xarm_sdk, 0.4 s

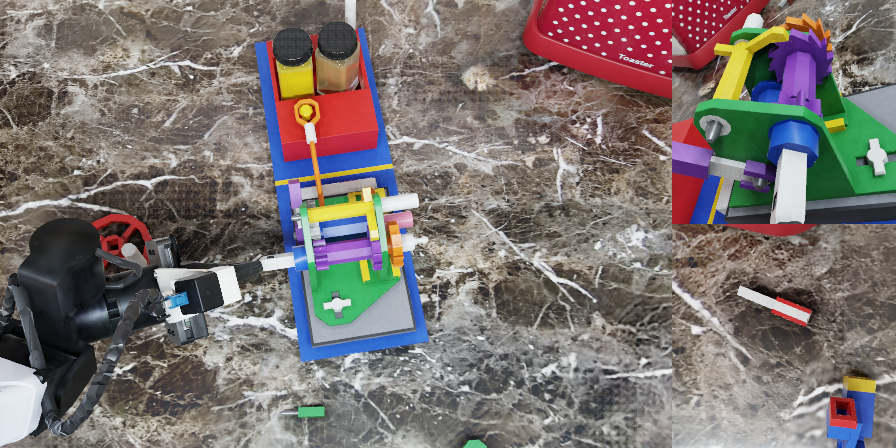R 354 -467 101, 38 5 -92, -5 -100 -8, 44. L 237 92 109, 35 -89 -29, -89 -22 -41, 0. Camera 1 -2 853, 36 1 -93, 0 -100 -1
right.set_servo_cartesian([353.8, -467.5, 100.6, -175.3, -22.3, -4.8])
right.set_gripper_position(390)
left.set_servo_cartesian([237.2, 92.1, 109.4, -125.2, -60.0, -127.1])
left.set_gripper_position(0)

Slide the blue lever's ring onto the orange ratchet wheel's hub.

right.set_servo_cartesian([332.9, -497.0, 98.6, -181.1, -17.3, -7.9])
right.set_gripper_position(398)
left.set_servo_cartesian([237.1, 92.1, 109.4, -125.2, -60.0, -127.2])
